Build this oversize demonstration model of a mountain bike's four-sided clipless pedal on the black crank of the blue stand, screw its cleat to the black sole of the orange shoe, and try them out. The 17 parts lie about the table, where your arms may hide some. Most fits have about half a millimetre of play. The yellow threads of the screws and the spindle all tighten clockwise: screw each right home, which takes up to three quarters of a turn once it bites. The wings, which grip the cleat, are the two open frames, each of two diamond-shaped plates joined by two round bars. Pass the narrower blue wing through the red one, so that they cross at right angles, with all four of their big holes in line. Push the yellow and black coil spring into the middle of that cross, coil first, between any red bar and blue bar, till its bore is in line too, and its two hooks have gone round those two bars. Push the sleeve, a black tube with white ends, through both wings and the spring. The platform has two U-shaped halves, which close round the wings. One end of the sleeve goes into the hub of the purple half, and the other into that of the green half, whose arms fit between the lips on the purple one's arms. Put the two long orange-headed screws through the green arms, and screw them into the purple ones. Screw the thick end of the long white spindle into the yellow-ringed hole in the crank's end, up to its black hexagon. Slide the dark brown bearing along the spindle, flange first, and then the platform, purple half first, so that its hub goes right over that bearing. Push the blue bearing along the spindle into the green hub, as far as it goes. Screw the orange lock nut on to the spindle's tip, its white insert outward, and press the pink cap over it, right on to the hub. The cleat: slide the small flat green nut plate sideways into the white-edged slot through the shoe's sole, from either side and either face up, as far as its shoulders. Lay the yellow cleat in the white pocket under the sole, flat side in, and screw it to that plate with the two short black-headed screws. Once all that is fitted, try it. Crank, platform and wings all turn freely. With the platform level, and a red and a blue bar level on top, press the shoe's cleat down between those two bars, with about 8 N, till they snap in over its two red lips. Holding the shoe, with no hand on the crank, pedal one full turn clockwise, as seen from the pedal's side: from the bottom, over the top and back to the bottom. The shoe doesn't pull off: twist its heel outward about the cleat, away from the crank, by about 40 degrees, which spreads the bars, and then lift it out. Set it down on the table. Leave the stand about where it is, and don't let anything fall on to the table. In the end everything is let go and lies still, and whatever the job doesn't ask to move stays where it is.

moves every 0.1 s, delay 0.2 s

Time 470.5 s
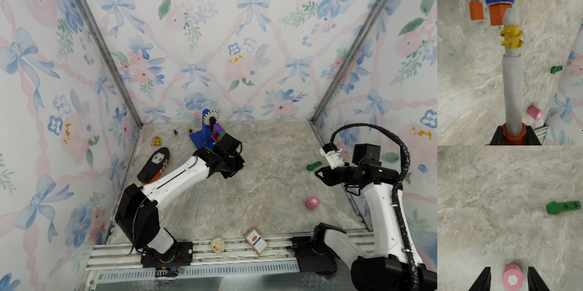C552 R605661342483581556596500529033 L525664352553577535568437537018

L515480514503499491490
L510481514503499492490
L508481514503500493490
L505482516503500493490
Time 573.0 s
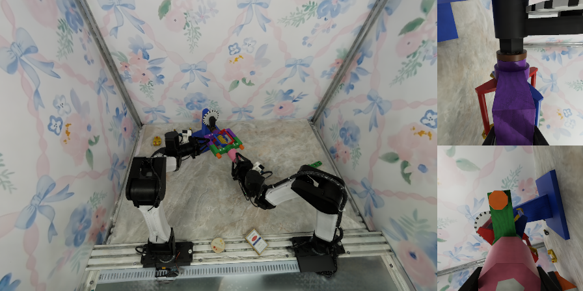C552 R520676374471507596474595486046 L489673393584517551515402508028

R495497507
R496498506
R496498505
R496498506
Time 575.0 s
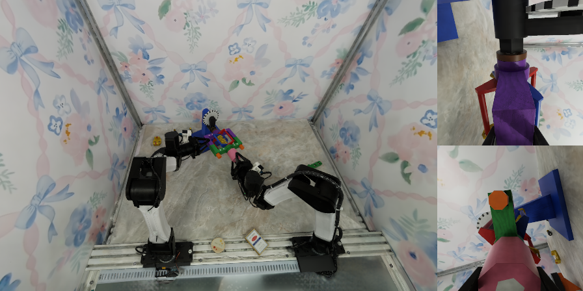C552 R520676374473503596471595488046 L489673393584517551515402508028

R497500498504498501490
R497500498503498500490
R498501498
R499502498
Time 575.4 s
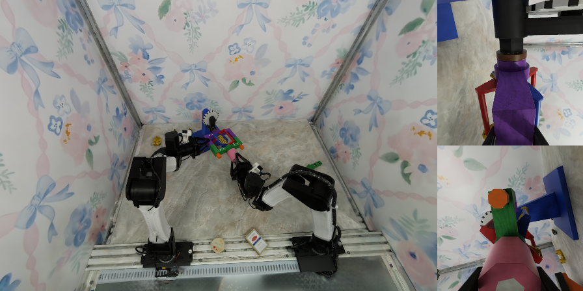C552 R520676374472499596468595492046 L489673393584517551515402508028

R499502498
R499502498
R499502498
R500501498
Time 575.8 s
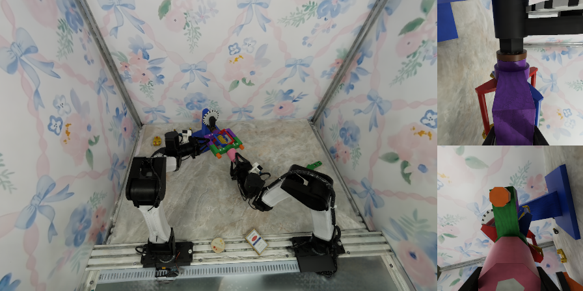C552 R519676374472497596469595493046 L489673393584517551515402508028

R500501499
hold
hold
hold
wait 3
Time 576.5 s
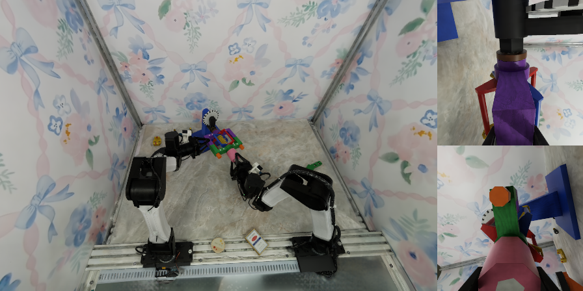C552 R519676374472497596469595494046 L489673393584517551515402508028

hold
R501501501
R501500503
R500500503499500499490
R499500504
R499499505498500499490
R498498505497500498490
R498497505496500498490
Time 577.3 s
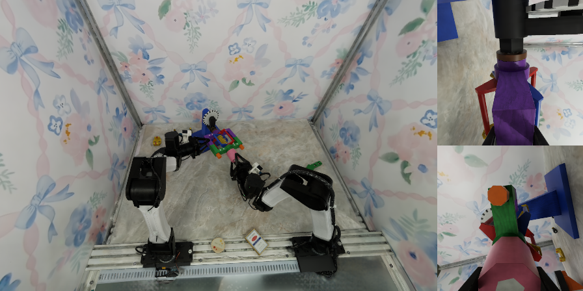C552 R519677374471498596469595493046 L489673393584517551515402508028

R497496505495500498490
R497496506495500498490
R496496506495500498490
R496496506496500499490
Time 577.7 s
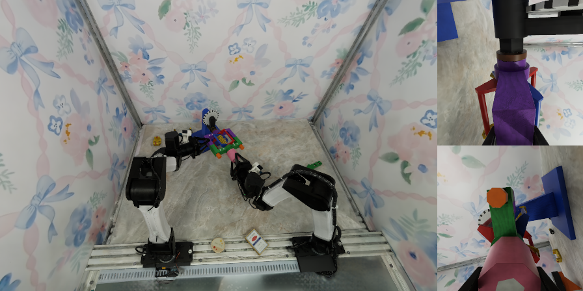C552 R519677374471500596471595491046 L489673393584517551515402508028

R496496506
R496497507
R496496507
R496496507
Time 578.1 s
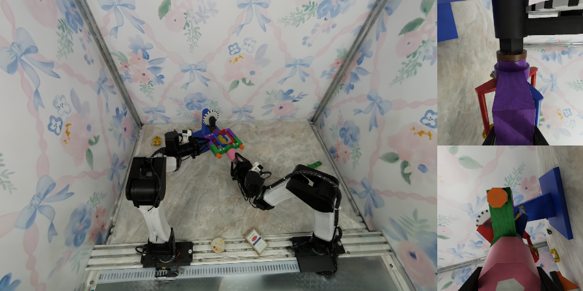C552 R519677374471503596472595489046 L489673393584517551515402508028

R496497507
R496497507
R496497507
R496497507
R496497506
R496497506
R496497507
R496497507
R496497505500500500490
R497497503502500501490
R498498502504500502490
R499498501506501503490
R499497501505500503490
R499496502504500502490
R500495502
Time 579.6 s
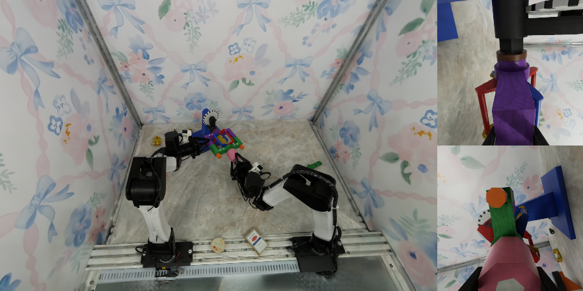C552 R519677374471500596470595491046 L489673393584517551515402508028

R500496503
R499497503
R499497503
R499497503
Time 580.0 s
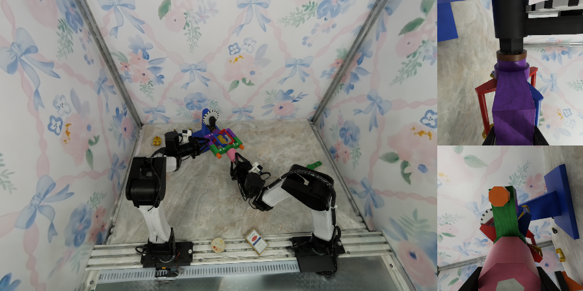C552 R519676374471498596469595493046 L489673393584517551515402508028

R499497503
R499497503
R499498502
R499498502
R499498502
R499498501
R499498501
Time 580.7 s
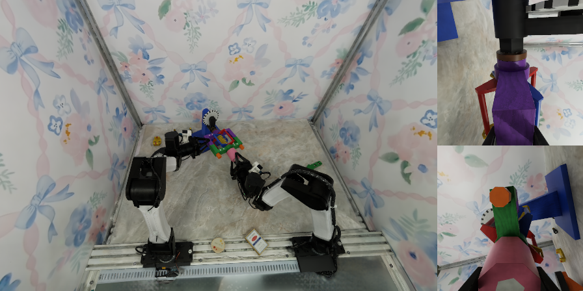C552 R519676374471497596470595493046 L489673393584517551515402508028

R500498500
R500498500
R500498500
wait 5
R499498501499500500490
R499498502
R499498503498500499490
R499498502497500498490
R499498503496500498490
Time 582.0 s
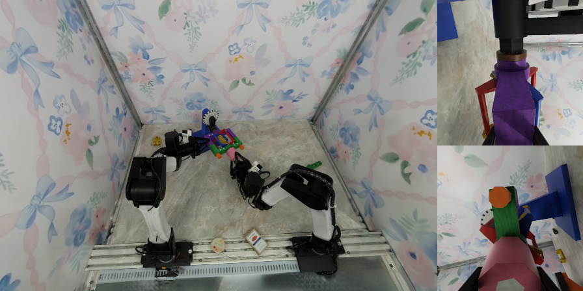C552 R519676375471498596470595493046 L489673393584517551515402508028

R498497504495500497490
R498498504494500497490
R498498504494500498490
R498498504495500499490
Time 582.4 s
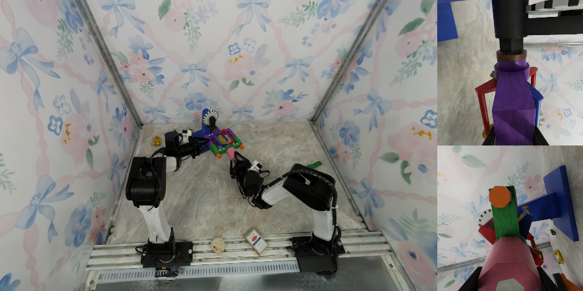C552 R518676376471500596472596491046 L489673393584517551515402508028

R498499505496500499490
R497499506
R497500506
R497500506
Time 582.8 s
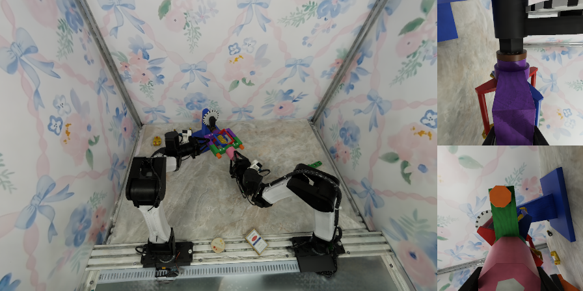C552 R518676376472504596474596489046 L489673393584517551515402508028

R497499506
R497499506
R497500506
R497499506
R497499506
R497500506
R497500506
R497499506
R497499506
R497499506
R497499506
R497500506
R498500503
R498500500500500500490
R498500500500500500519
R499500500500500500519
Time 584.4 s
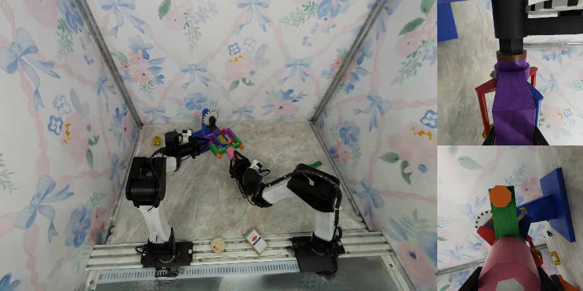C552 R518676376472504596474596488046 L489673393584517551515402508028

R499500500500500500517
R500504499
R501507498498500498500
R501508498498500498500
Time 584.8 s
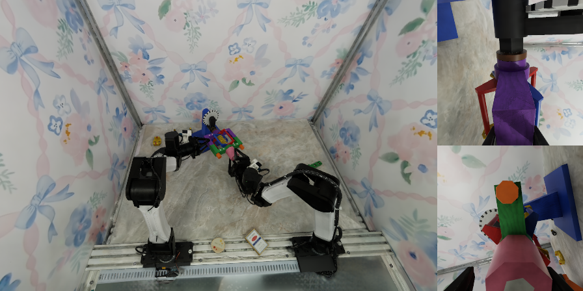C552 R517674376472502596472595490064 L489673393584517551515402508028

R503508492498500498500
R504507485498500498500
R510507477498500495500
R513502471498500494500
R519494482500502488500
R524491496500503482500
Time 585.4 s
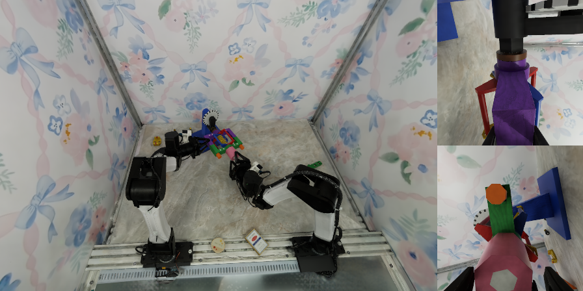C552 R519677373471505596475596487064 L489673393584517551515402508028

R527496510499503476500
R529503516497503471500
R530507518496501468500
R526509517495499467500
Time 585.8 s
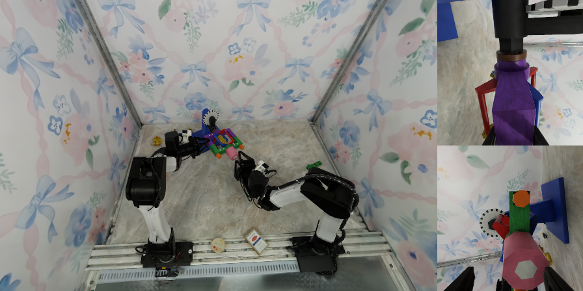C552 R524672372474506596487599490064 L489673393584517551515402508028

R525506516495498468500
R525504516494497469500
R526501515494497469500
R528500514494496470500
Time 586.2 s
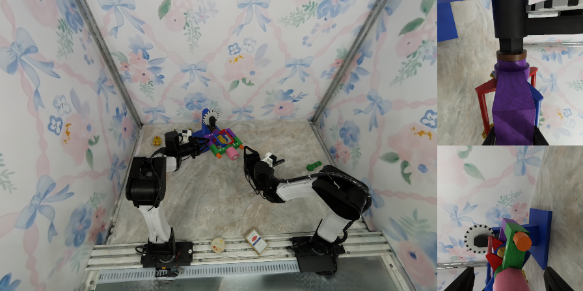C552 R533673379478515596515598488064 L489673393584517551515402508028

R530501511493495470500
R531502510492495470500
R533502507491494470500
R533501505490493470500
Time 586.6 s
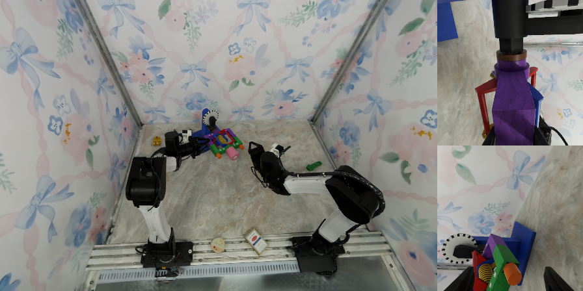C552 R543672385482524595541590485064 L489673393584517551515402508028

R536501502490493471500
R536502499489492471500
R538502495488491472500
R539502493488490473500
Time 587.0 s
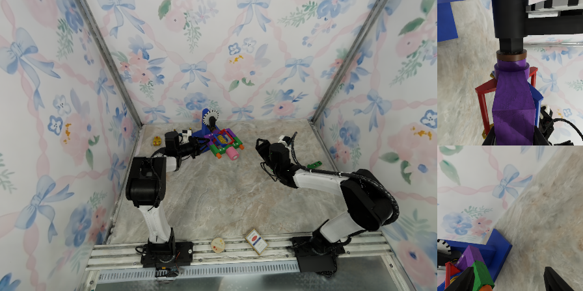C552 R555671389486534593563575482064 L489673393584517551515402508028

R540501489487489473500
R539500486487488474500
R538500480486487475500
R538500476485487476500
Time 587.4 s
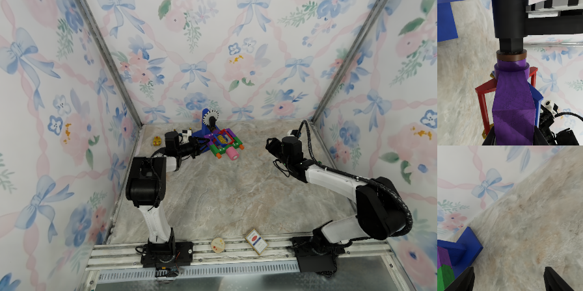C552 R569670389490545589581555481064 L489673393584517551515402508028

R525502480488489482500
R524502477488488484500
R526502473487487484500
R524500475489490487500
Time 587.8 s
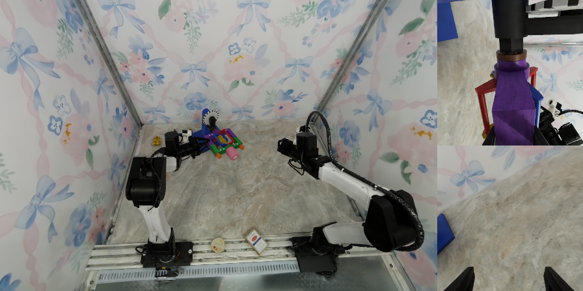C552 R581669385493556583592535484064 L489673393584517551515402508028

R524495472490489487500
R522496467489486487500
R520498468489487488500
R521497463489487489500
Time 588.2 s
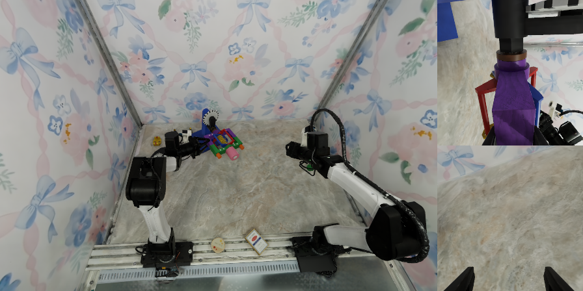C552 R590668379494564577597521490064 L489673393584517551515402508028

R516497459488485490500
R516497458488485491500
R513496454489484492500
R508497451489483493500
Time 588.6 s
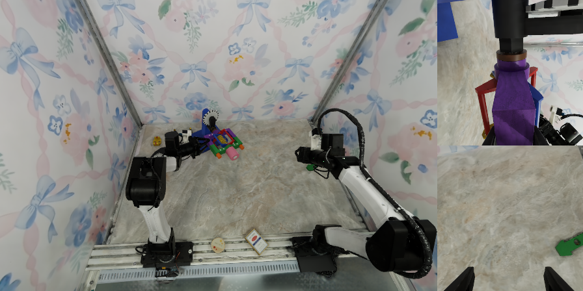C552 R599666370494571571600509499064 L489673393584517551515402508028

R505498450489483494500
R501499461491486496500
R497499465492487497500
R494501468493489499500
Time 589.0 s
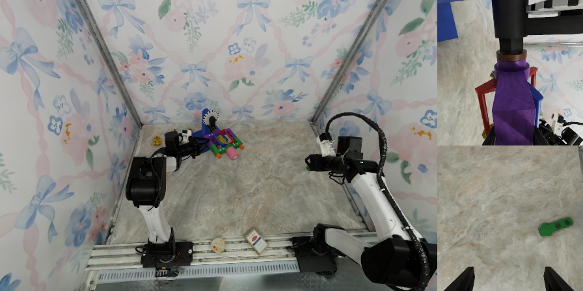C552 R605663358492576565599501511064 L489673393584517551515402508028

R494499470494490500500
R494497473495491500500
R494497477496493501500
R494499480496494501500
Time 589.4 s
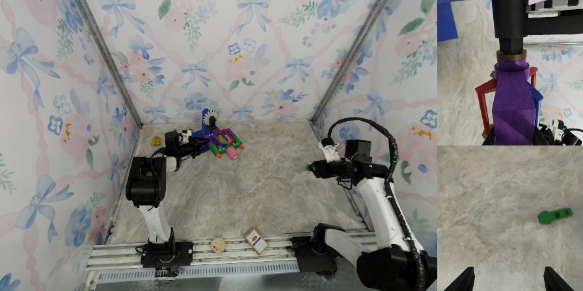C552 R606663350489579560598499520064 L489673393584517551515402508028

R494499482496495501500
R495499483497495501500
R495498484497496502500
R495498484497496502500
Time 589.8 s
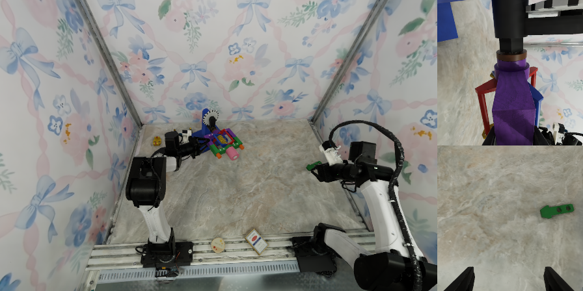C552 R606662346487581558597498525064 L489673393584517551515402508028

R494498487498497502500
R494499490498497502500
R494499492498498502500
R495500493498499503500
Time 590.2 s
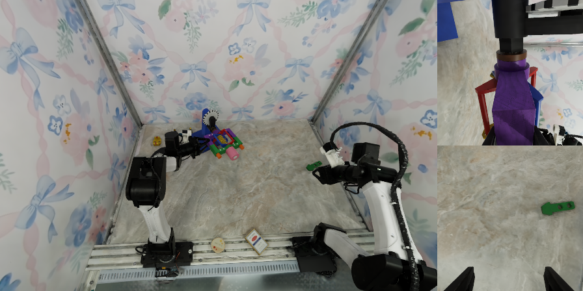C552 R606662344486581556596497527064 L489673393584517551515402508028

R496499494499499503500
R496499494499500503500
R496499495
R497499497
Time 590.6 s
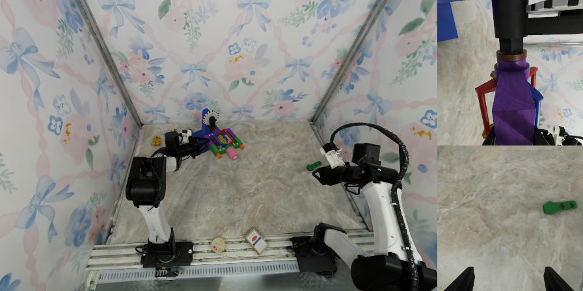C552 R606662343485582556596498528064 L489673393584517551515402508028

R498499498
hold
hold
hold
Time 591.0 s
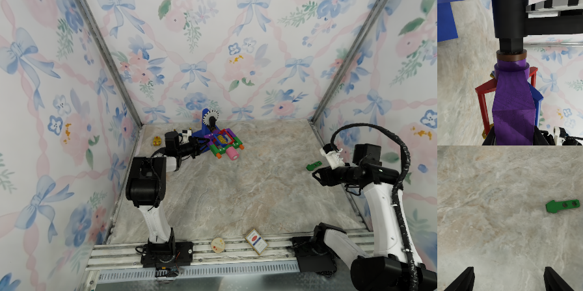C552 R605662342484582555596500529064 L489673393584517551515402508028

hold
L500500500500500500521
L500500500500500500521
L498498504501498500513
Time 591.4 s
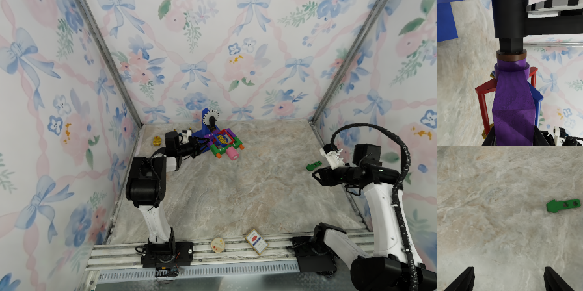C552 R605662342483582555596500529064 L489673392585517550515402509031

L488492516505492501500
L486491518506491501500
L486491518506491501500
L482491512505492501500
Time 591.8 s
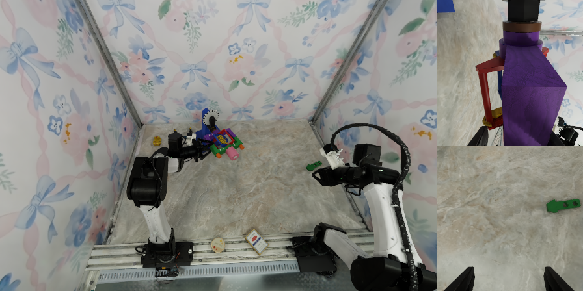C552 R605661342484582555596500529064 L493675388588518543514402512048

L480491504503495501500
L475492495504498502500
L472492486505500503500
L474495479511503507518
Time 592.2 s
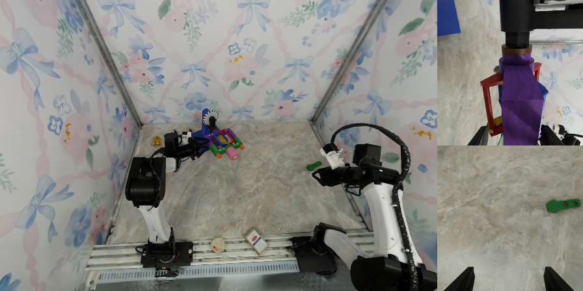C552 R605661342484582555596500529064 L487674392585518550515402510048

L479498477517506511518
L486502479521508513510
L490505481522509515500
L493506482523509515500
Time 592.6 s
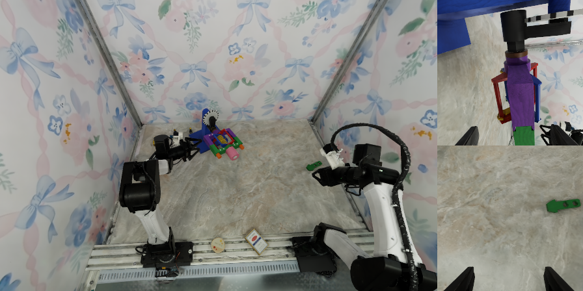C552 R605661342484582555596500529064 L478674389583518553522402500065

L494505482524509516500
L494505483525509515500
L493504484525509515500
L494503488526509515500
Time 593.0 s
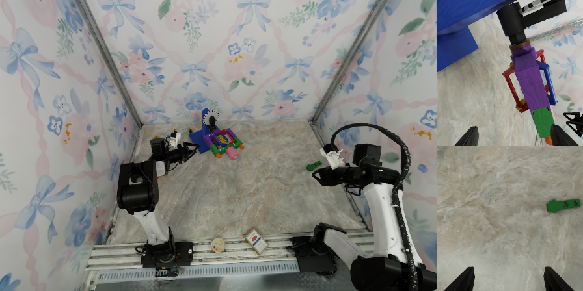C552 R605661342484582555596500529064 L474677385583521552536409480065

L495503491525509515500
L497503502525509515500
L497504512524509515500
L499505527524510515500
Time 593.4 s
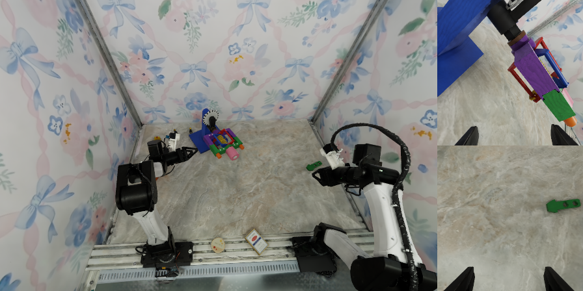C552 R605661342484582555596500529064 L471679384582522552547423457065

L501507535524510515500
L503506523516508511500
L505508523515507510500
L506510526515507510500
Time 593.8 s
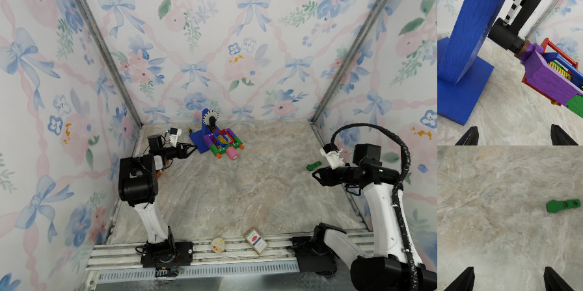C552 R605661342484582555596500529064 L469680394583523552554444438065

L506510525513506509500
L508513527514506510500
L509514529515507511500
L509512526513506509500
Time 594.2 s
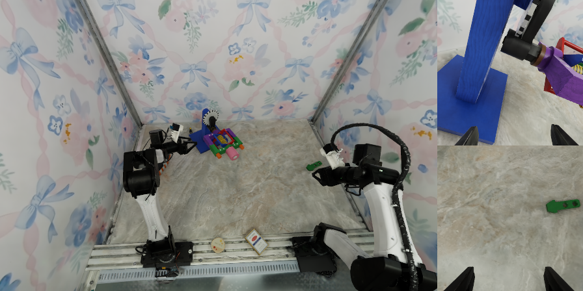C552 R605661342484582555596500529064 L468683403583523551556460428065

L509515525512506510500
L510517520511505509500
L510516522512505509500
L509514514508504507500
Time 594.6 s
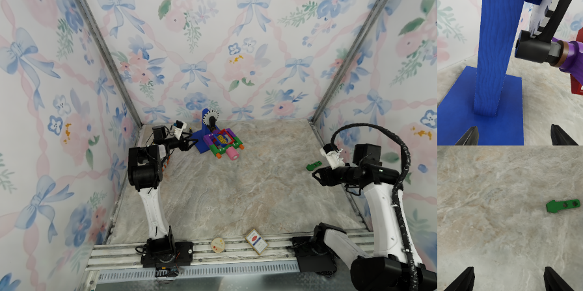C552 R605661342484582555596500529064 L469686412583524551556477420065

L509513511506504506500
L509510510505504505500
L510510510505504504500
L511512507503503504500
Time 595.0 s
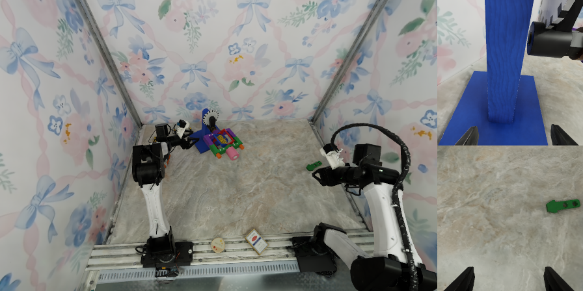C552 R605661342484582555596500529064 L469689418583524551554489417065

L511512505502503503500
L510511506502503503500
L509509506502503503500
L509510506502502503500
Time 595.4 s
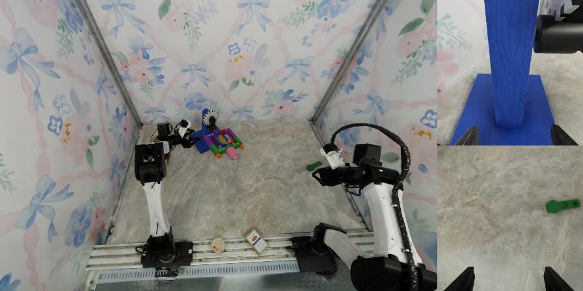C552 R605661342484582555596500529064 L470691421583525551553496415065

L508509503500502502500
L508508501
L507506499
L507506498
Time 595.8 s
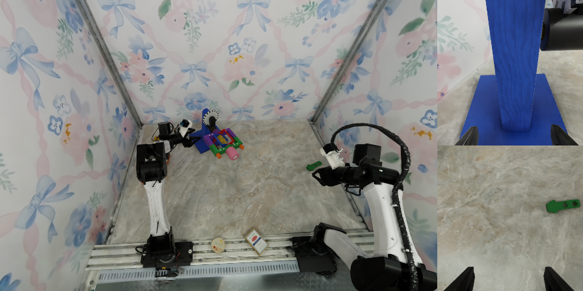C552 R605661342484582555596500529064 L471692424583525551552500415065

L507506498
L506505498
L504504499
L501502499
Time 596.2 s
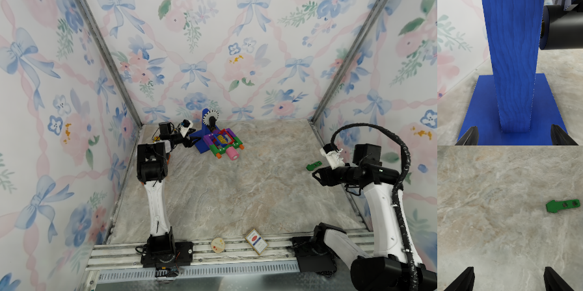C552 R605661342484582555596500528064 L472693424583525550551500414065

hold
hold
hold
L507501506
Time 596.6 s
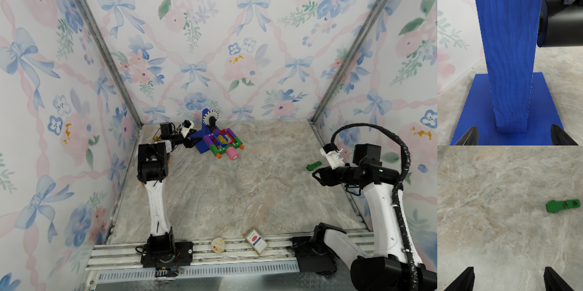C552 R605661342484582555596500528064 L473694423583526549551499414065

L514502510
L514502509
L515503508
L512502508
L508500508
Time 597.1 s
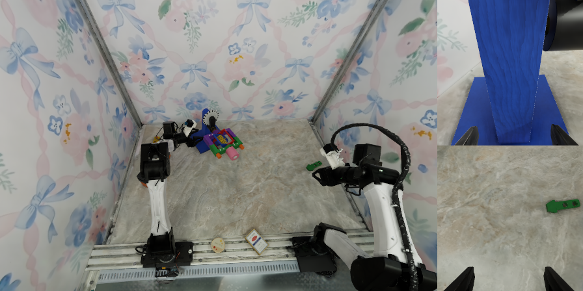C552 R605661342484582555596500528064 L476695425583527548550500413065

L508500507
L508500506
L508499507
L508499506
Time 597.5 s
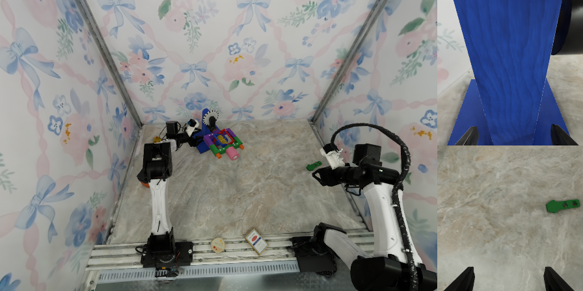C552 R605661342484582555596500528064 L479696427583527548550500413065

L508500506
L508500506
L507499506
L504498504
